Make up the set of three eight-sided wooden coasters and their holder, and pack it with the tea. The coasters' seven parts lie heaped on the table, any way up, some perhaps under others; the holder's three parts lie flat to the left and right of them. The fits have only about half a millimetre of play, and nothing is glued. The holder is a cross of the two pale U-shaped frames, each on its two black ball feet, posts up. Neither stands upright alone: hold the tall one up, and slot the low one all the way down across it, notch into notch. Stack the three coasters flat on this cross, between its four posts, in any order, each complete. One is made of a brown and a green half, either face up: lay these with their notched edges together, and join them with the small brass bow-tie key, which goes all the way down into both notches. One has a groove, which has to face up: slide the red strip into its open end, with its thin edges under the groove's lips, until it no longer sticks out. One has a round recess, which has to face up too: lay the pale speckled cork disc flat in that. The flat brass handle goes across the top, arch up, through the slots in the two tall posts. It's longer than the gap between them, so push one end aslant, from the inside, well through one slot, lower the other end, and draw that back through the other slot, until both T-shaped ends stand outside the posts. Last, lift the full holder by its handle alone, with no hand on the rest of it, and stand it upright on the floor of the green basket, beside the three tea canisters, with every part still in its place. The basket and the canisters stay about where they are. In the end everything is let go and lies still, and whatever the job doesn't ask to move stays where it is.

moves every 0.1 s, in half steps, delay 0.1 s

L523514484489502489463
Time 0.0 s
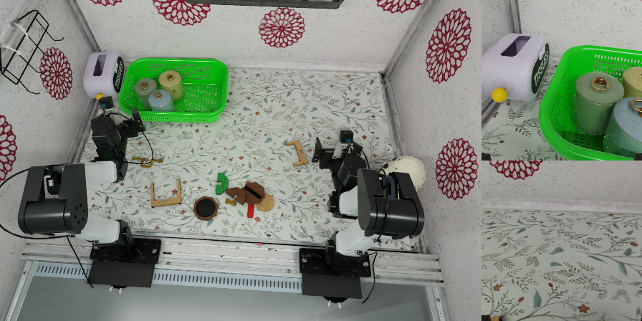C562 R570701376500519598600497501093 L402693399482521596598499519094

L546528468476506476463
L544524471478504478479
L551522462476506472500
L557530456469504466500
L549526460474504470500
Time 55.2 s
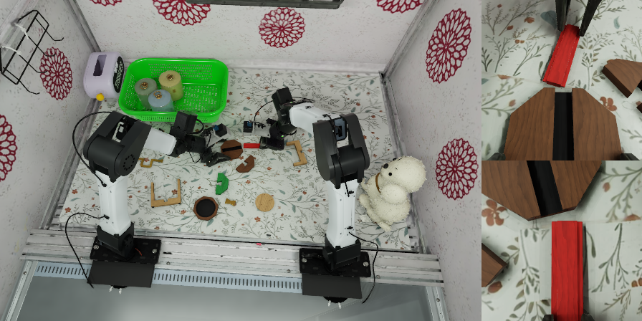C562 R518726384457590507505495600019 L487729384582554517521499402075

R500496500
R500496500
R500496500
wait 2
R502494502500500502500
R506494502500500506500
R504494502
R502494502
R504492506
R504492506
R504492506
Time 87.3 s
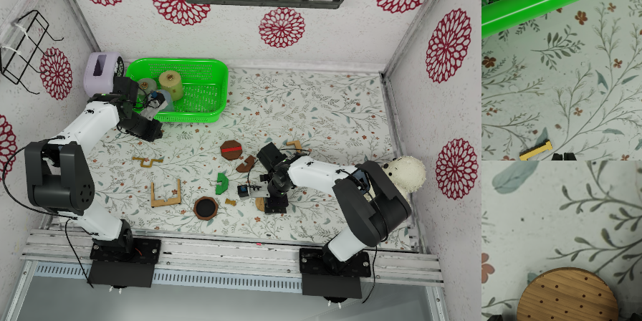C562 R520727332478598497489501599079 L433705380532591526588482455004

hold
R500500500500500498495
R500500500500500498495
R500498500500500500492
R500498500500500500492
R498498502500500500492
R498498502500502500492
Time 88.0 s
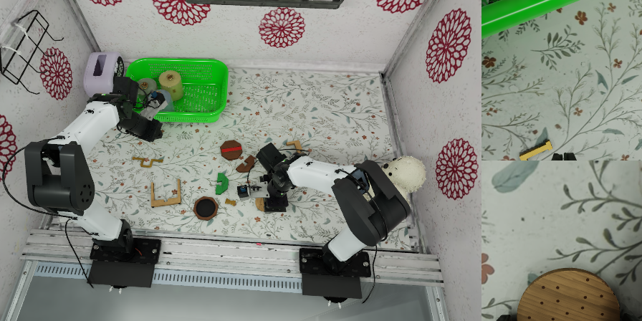C562 R520727332479598497489501599066 L433705380532591526588482455004

R498496502500502500492
R498496502500500500492
R498498502502500502492
R498496504502500502492
R498498502502500502495
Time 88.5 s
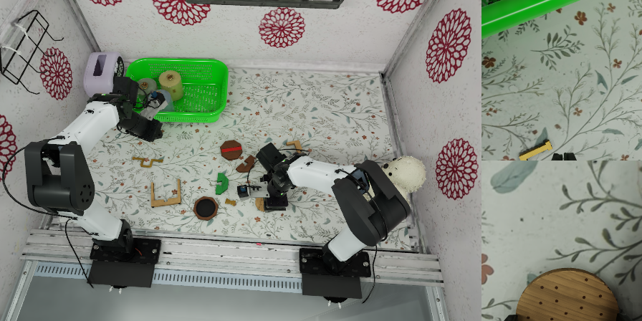C562 R520727332479598497489501599060 L433705380532591526587482455004

R498498500500500500506
hold
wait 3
R494474500502504498500
R490450499502510496500
R463450493499520492500
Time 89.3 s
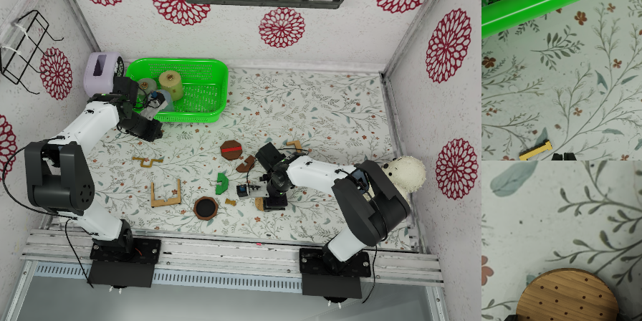C562 R519725332480598498490500600060 L433705380532591526587482455004

R443462484497528490500
R438482477495532486500
R440498474491540483500
R440504478491544481500
R443504484493544481500
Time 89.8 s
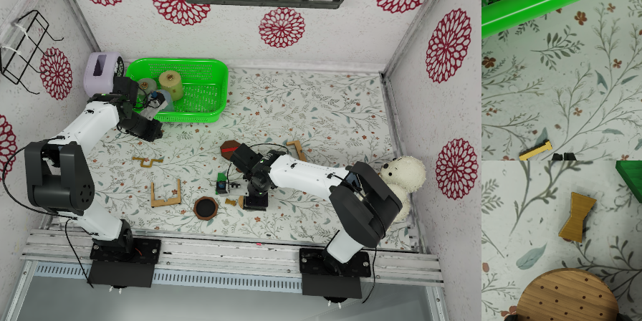C562 R503719329485599500504501600060 L433705380532591526587482455004

R437500485495544482500
R437498485495546480500
R443500484495544480500
R453502487495538484500
R467504490497532486500
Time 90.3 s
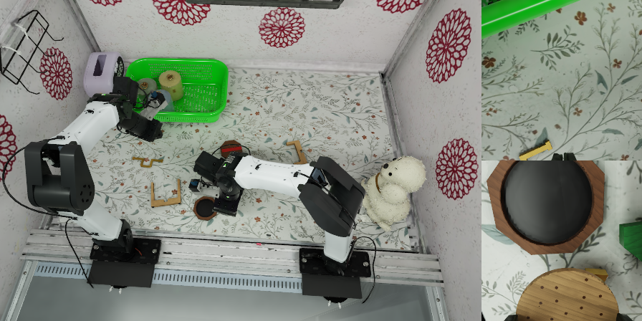C562 R485717326491600500525502597061 L433705380532591526587482455004

R477506494497524488500
R482506495499520490500
R486508497499514490500
R488508499499512492500
R490508501499510492500
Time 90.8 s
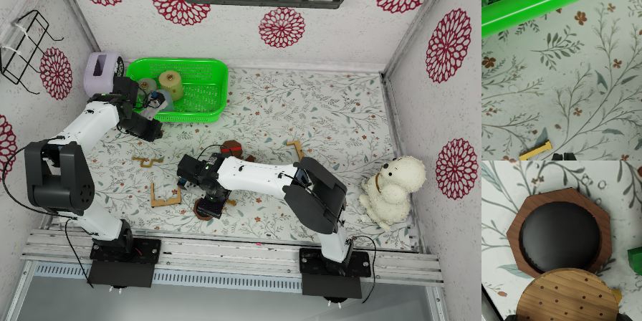C562 R479716325494600500536502593061 L433705380532591526587482455004

R492510499499508492500
R492508499499508492500
R492510499500506494500
R496510500500506494500
R502510502500504494500
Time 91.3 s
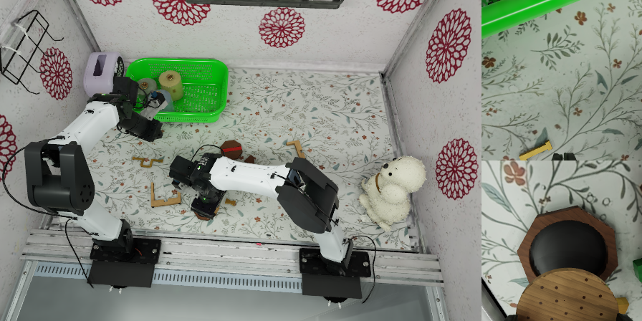C562 R475716324494600500539502592061 L433705380532591526587482455004

R504510502500502494500
R506510502500502494500
R506510502
R506512502
R504510502
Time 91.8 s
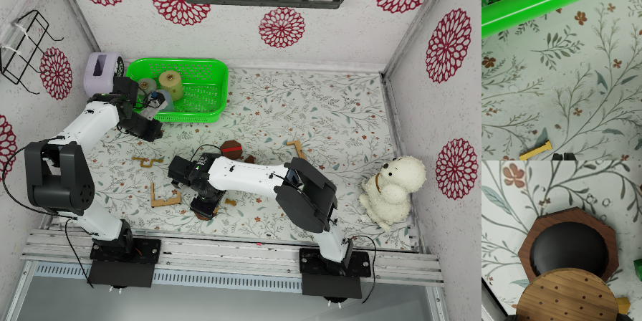C562 R476716324496600500540502591061 L433705380532591526587482455004

R504506502
hold
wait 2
R494512504
R488526507502500502500
R486532507
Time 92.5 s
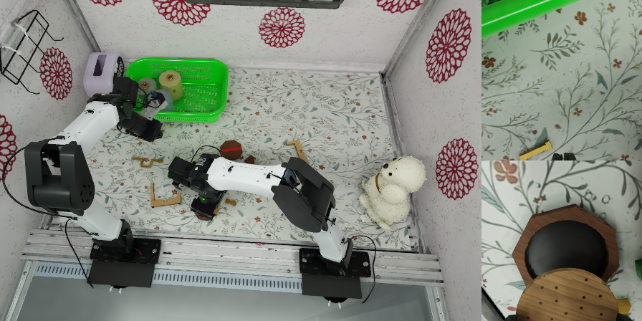C562 R476718324498600499541501591061 L433705380532591526587482455004

R486534507
R490528505
R496526502500500500500
R496522500
R496520500
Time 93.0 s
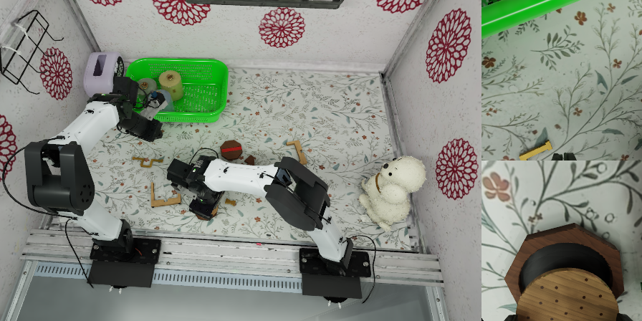C562 R474722325498600500541501591061 L433705380532591526587482455004

R490514503
R484506507
R479500510502500504500
R479500510502500506500
R481502507502500506500
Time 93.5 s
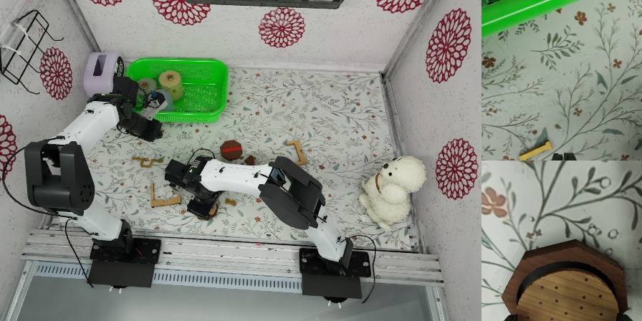C562 R472724326498600500541501591061 L433705380532591526587482455004

R484506507503500508500
R488506505505500512500
R490506505507500516500
R496506502507500516500
R500500500507500516500
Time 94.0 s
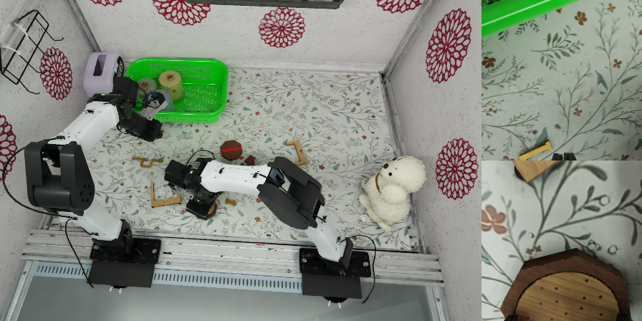C562 R471725327493600502541500591061 L433705380532591526587482455004

R504502498507500516500
R504502498505500512500
R502502498503500508500
R504502498
R504502498
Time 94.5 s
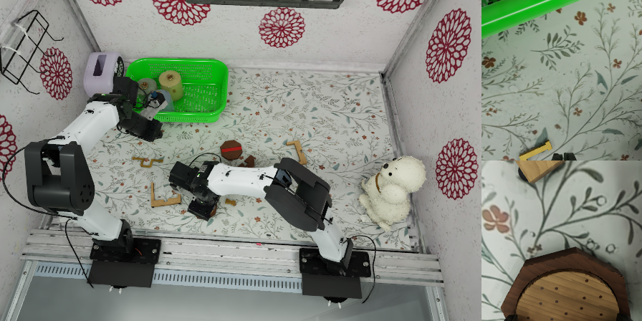C562 R471725327488599505541500591061 L433705380532591526587482455004

R504502498
R504502498
R504502498
R504502498
R504502498
R504502498
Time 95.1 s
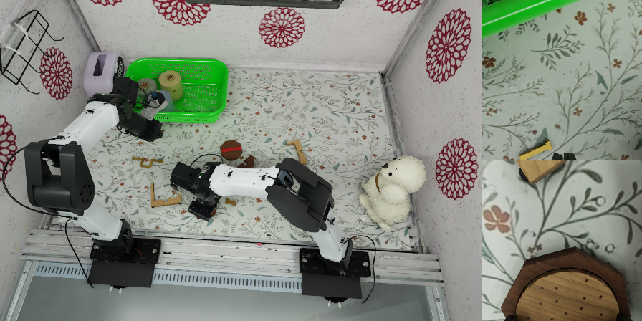C562 R471725327486599506541500591061 L433705380532591526587482455004

R504502498
R504502498
R504502498
R504502498500500498515
R504502500500500498515
R504502500500500498510
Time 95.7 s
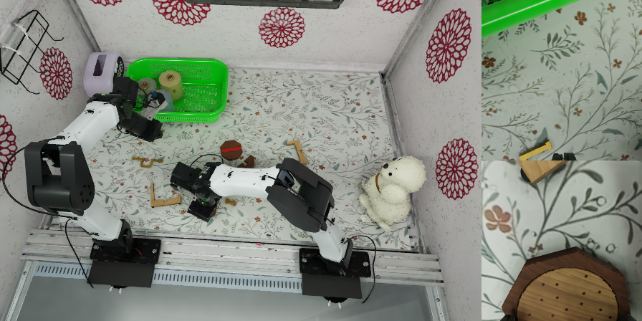C562 R471725326486599506540501592074 L433705380532591526587482455004

R504502500
R504502500
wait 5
R506474502495500490500
R512448501493502483500
R493426511490502475500
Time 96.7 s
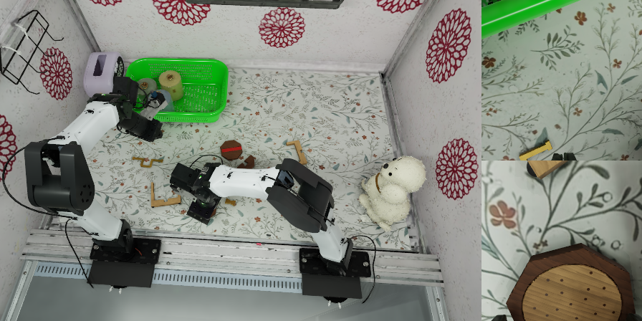C562 R473723325491600503540501592074 L433705380532591526587482455004

R466416523490500475500
R475446518493500481500
R504478506493500483500
R532498494493500483500
R518500501495500490500
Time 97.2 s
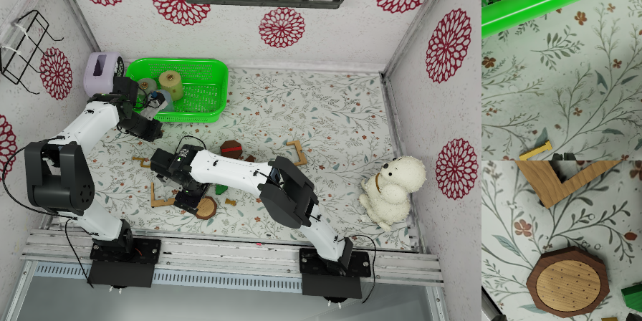C562 R468713327500600499540501591074 L433705380532591526587482455004

R503498508
R495496510
R491496509
R488494507
R490494503
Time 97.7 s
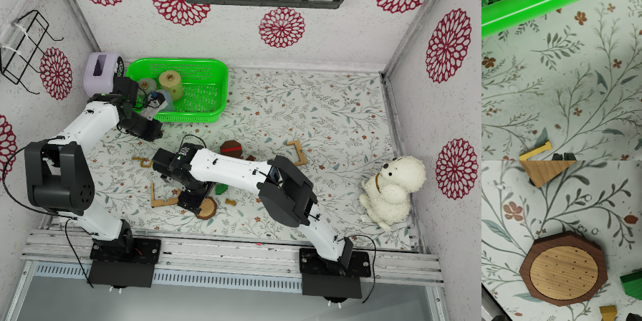C562 R468713328502600498541501591074 L433705380532591526587482455004

R494498502
hold
hold
hold
hold
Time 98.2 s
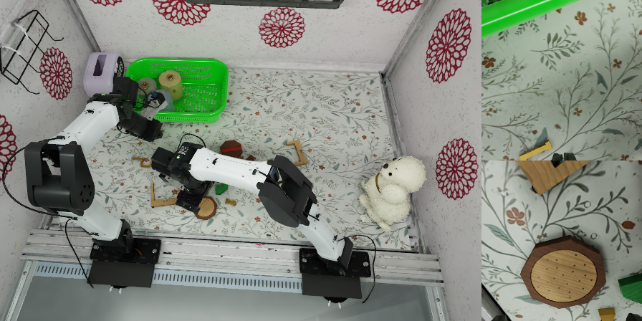C562 R468713328501600499541501591074 L433705380532591526587482455004

hold
R523500518502492500495 L495506480494490502529
R547502537502486500495 L491512461488482507529
R568502553502480500492 L488516443485474511516
R553488544504482504492 L486514453487476511500
R545468545507478510492 L486518447483476513500
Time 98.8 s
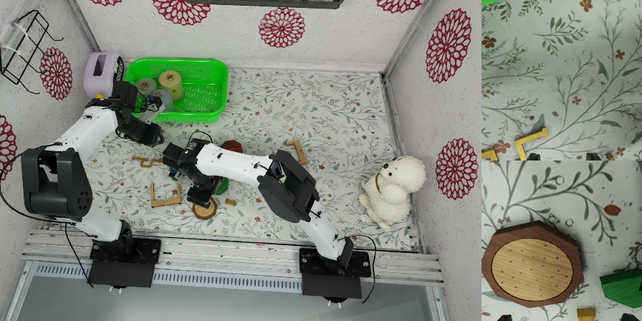C562 R478718335507600496536502593064 L432705374528593525591482464032

R543464545507476512492 L484524443481474513500
R558468548507474510492 L483528429477470516500
R549476540505480508492 L486522441481476513500
R551478540504480506492 L484520441481474515500
R551478540506476506492 L481524437481472515500
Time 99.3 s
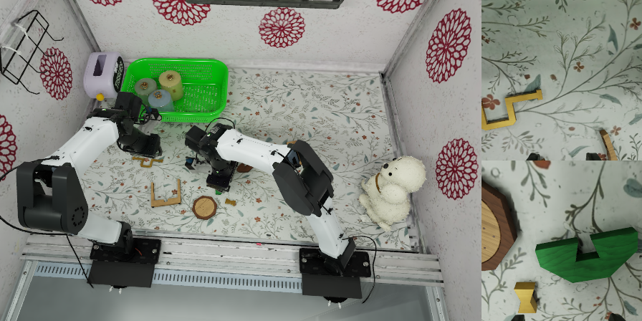C562 R488716344505600497527502596050 L431708365520596520596484478032

R562478546506474506492 L480528425477468518500
R551476538506480506492 L481522439481474515500
R551474540506478506492 L482520441481474515500
R551476540506476506492 L479522437481472517500
R564478545504474504495 L480526423477468518500
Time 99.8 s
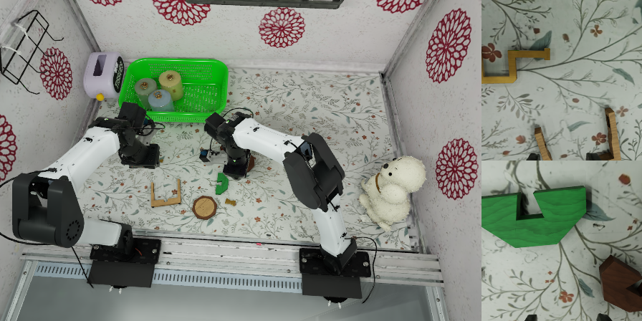C562 R499716353505600497516502599035 L430710354512598515599489493032

R553478536504480504500 L481522437481474515500
R553478536504478504500 L479520439481474515500
R555480536504476504500 L479522439481476517500
R563480541504474504500 L481524429479474518500
R553480534504480504500 L482520441483480515500
